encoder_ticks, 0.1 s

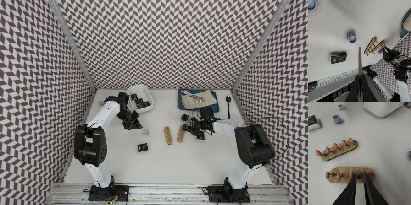R joints 13 103 54 -10 -36 -48, 360 -119 46, 26 66 -70, 94 -34 2, 18. L joints -9 103 84 -70 37 -39, 314 154 138, -9 -60 -79, 52 -71 48, 8. Camera -105 64 884, 63 1 -78, 1 -100 -1
2200,3217,2663,1930,1639,1504,18,1947,3216,3002,1249,2473,1601,8

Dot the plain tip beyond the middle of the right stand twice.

2201,3242,2663,1935,1640,1513,17,1947,3216,3002,1249,2473,1601,0
